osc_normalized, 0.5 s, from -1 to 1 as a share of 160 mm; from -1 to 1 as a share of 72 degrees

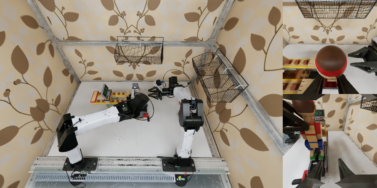R 429 -132 208, 9 98 -20, 100 -9 0, 40. L 363 -36 273, 94 1 -35, 1 -100 -1, 31. Camera -112 -76 867, 63 1 -78, 1 -100 0

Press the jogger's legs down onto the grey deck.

[0.000, 0.000, 0.000, 0.000, 0.000, 0.000, 0.13, -0.015, -0.010, -0.150, 0.014, 0.028, -0.014, 0.86]
